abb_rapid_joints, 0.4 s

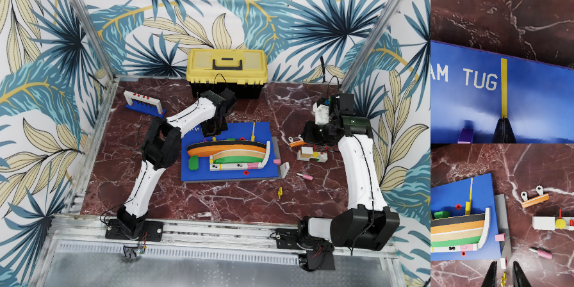R joints -3 73 76 -65 -13 5, 300 -279 225, 44 21 -88, -2 -97 -25, 15. L joints -36 134 117 -69 -6 -53, 397 45 48, 11 4 -99, 29 -96 -1, 0. Camera -179 10 979, 50 2 -87, 5 -100 1
T_ROB_R: MoveAbsJ [-3.1,73.3,75.8,-65.2,-13.1,4.6], vmax, fine, tool0;
T_ROB_R: g_MoveTo 15.3;
T_ROB_L: MoveAbsJ [-35.5,133.7,116.8,-68.6,-6.2,-52.7], vmax, fine, tool0;
T_ROB_L: g_MoveTo 0.0;

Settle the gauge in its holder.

T_ROB_R: g_MoveTo 14.1;
T_ROB_L: MoveAbsJ [-35.5,133.8,117.9,-68.7,-6.4,-53.2], vmax, fine, tool0;
